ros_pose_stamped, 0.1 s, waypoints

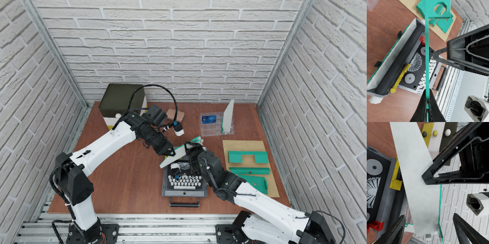R 272 -89 217, 82 44 -37, 30 23 93, 74. L 265 -19 208, -12 -60 -79, -79 -42 44, 4. Camera -124 -56 905, 63 -1 -78, 0 -100 1
right_pose: {position: {x: 0.2720, y: -0.0890, z: 0.2167}, orientation: {x: 0.406, y: 0.723, z: 0.471, w: 0.301}}
right_gripper: {position: 0.0740}
left_pose: {position: {x: 0.2650, y: -0.0191, z: 0.2079}, orientation: {x: 0.837, y: -0.441, z: 0.089, w: 0.310}}
left_gripper: {position: 0.0036}

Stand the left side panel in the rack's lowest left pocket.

right_pose: {position: {x: 0.2785, y: -0.0854, z: 0.2067}, orientation: {x: 0.400, y: 0.735, z: 0.460, w: 0.297}}
right_gripper: {position: 0.0742}
left_pose: {position: {x: 0.2648, y: -0.0182, z: 0.2077}, orientation: {x: 0.838, y: -0.442, z: 0.089, w: 0.306}}
left_gripper: {position: 0.0000}
